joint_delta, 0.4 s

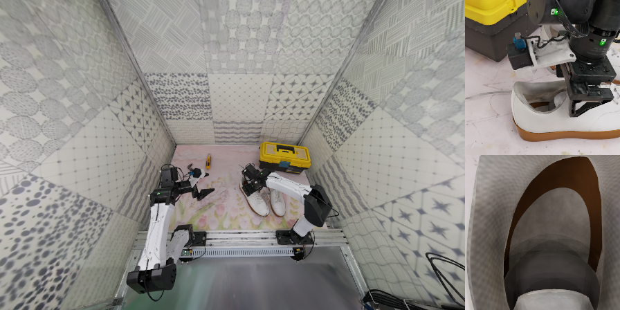R joints 44 97 72 -52 4 10, 264 -71 104, 20 11 -97, 54 -84 2, 90. L joints 5 51 58 -54 64 46, 206 173 311, 37 -87 -32, -92 -39 0, 90. Camera -101 65 913, 63 -2 -78, -1 -100 1

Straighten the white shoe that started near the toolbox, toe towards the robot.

R491516460565500501501 L500500500500500500501
